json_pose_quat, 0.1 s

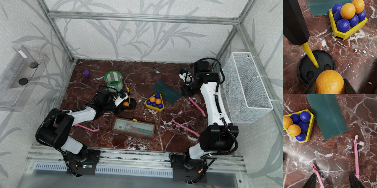R 341 -273 216, 30 13 -94, 47 -88 2, 45. L 309 85 76, 42 -69 -59, -83 -55 5, 38. Camera -139 -43 972, 51 3 -86, 6 -100 0
{"right": {"position": [0.341, -0.273, 0.216], "rotation": [0.028, -0.956, -0.240, -0.164], "gripper": 0.045}, "left": {"position": [0.309, 0.085, 0.076], "rotation": [0.233, 0.790, -0.412, 0.390], "gripper": 0.038}}

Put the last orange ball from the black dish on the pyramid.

{"right": {"position": [0.333, -0.267, 0.219], "rotation": [0.042, -0.952, -0.258, -0.160]}, "left": {"position": [0.308, 0.055, 0.096], "rotation": [0.192, 0.822, -0.394, 0.363], "gripper": 0.032}}
